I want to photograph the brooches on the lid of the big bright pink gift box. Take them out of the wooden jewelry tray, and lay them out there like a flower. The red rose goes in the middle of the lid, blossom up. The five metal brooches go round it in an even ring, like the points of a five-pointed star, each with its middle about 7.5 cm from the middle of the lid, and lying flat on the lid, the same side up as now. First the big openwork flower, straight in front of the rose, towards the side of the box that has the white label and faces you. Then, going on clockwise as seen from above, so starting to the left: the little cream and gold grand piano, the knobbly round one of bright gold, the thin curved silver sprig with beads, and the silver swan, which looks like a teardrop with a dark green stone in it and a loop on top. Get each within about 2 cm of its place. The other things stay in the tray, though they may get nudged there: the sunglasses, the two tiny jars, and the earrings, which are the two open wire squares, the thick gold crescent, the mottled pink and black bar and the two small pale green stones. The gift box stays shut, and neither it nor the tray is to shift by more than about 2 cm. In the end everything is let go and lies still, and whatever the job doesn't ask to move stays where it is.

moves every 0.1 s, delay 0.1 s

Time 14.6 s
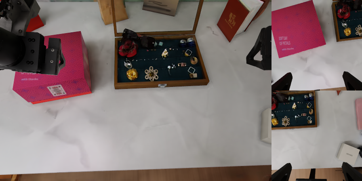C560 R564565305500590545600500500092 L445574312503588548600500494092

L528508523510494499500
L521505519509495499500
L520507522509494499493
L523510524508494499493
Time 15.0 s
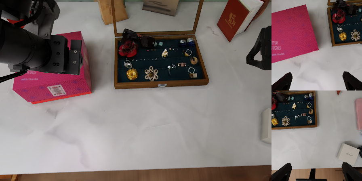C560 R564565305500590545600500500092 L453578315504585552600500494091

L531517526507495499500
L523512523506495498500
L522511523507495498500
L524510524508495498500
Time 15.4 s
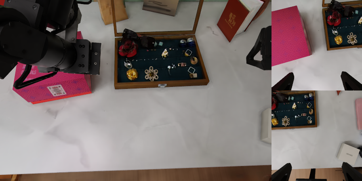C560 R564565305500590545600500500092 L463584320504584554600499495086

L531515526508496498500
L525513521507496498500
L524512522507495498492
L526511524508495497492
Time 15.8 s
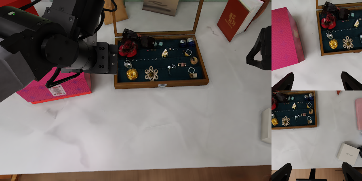C560 R564565305500590545600500500092 L472590324505582556600498494082

L533515526508496497495
L525512522506496498500
L525512521506495498495
L527511523506495498500
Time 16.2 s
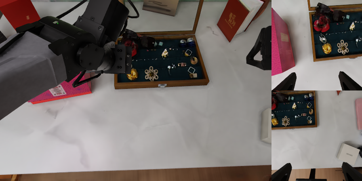C560 R564565305500590545600500500092 L480596329506581558600496494077

L533514525506496498500
L527508522505496498500
L528502525507496497500
L531500527508496496500
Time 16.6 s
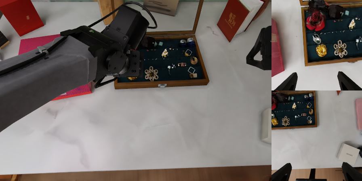C560 R564565305500590545600500500092 L489605332505582556600497495074

L538504529508496496500
L530504523506497497500
L528507522504496498495
L528508524503496499495
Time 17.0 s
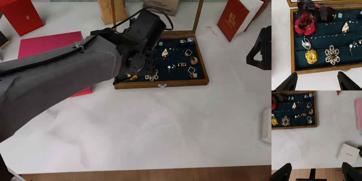C560 R564565305500590545600500500092 L498610337507582557600496495071

L534513526502496500500
L526513518501497501500
L519517513500497502500
L512516510499497503500
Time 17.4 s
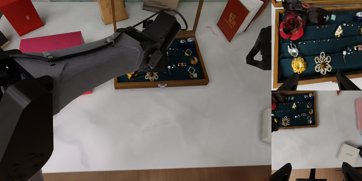C560 R564565305500590545600500500092 L508616342507582556600495495069

L511517511499496504500
L509517508498497504500
L504516504498497504500
L501514502498497504500
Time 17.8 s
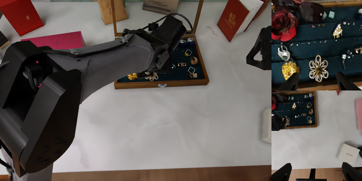C560 R564565305500590545600500500092 L511620345505584555600497495069

L500511503499497504500
L501510503499498504500
L501510503499498504500
L500507502500498503500
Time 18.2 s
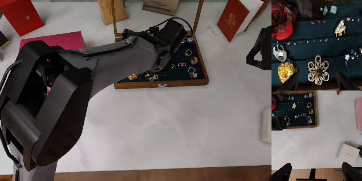C560 R564565305500590545600500500092 L511624345504585553600498496069

L500508502500498503500
L499509501499498503500
L499510501499498503500
L500508502500498503500
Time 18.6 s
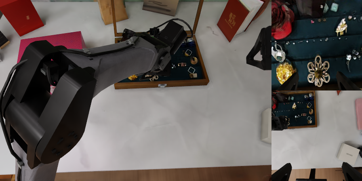C560 R564565305500590545600500500092 L511626345503586552600499496069

L500505502500498503500
L500503502500498502500
L500502502501498502500
L500502502501498502500
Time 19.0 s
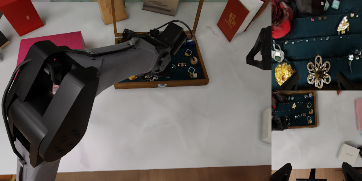C560 R564565305500590545600500500092 L511627345503586551600499496069

L499502502501498502500
hold
hold
hold
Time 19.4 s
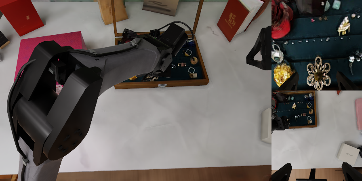C560 R564565305500590545600500500092 L512627345501585552600501497069

hold
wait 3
L502505498
L503509497
L503512496
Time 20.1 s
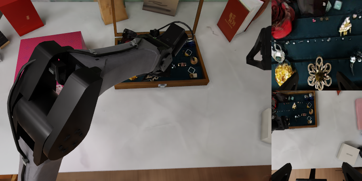C560 R564565305500590545600500500092 L511627345500585552600501498069

L503514496
L501512497
L500513498
L499515499
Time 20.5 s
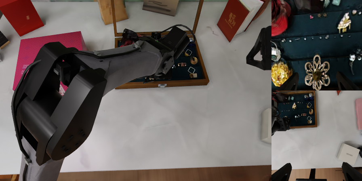C560 R564565305500590545600500500092 L512629344500586552600502498069

L499516500
L499516499
L500513499
L500509500
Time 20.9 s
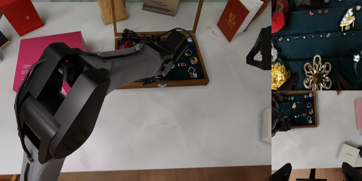C560 R564565305500590545600500500092 L512632344500586551600502498069

L500507500
L500506499
L500506499
L499507499
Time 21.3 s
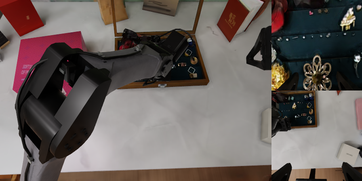C560 R564565305500590545600500500092 L512632344500586552600502498069

L499506499
L500503500
hold
hold
